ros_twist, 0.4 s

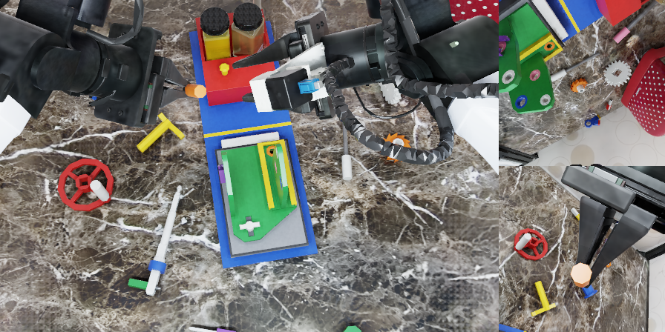R 314 -1 302, 3 91 -42, 75 25 61, 35. L 325 84 264, 25 -55 -80, 88 -22 42, 7. Camera 1 -2 853, 36 1 -93, 0 -100 -1

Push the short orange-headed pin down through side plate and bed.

right_twist: {linear: {x: 0.000, y: 0.001, z: 0.002}, angular: {x: 0.01, y: -0.01, z: -0.01}}
right_gripper: {position: 0.035}
left_twist: {linear: {x: 0.000, y: 0.000, z: 0.000}, angular: {x: 0.00, y: 0.00, z: 0.00}}
left_gripper: {position: 0.000}
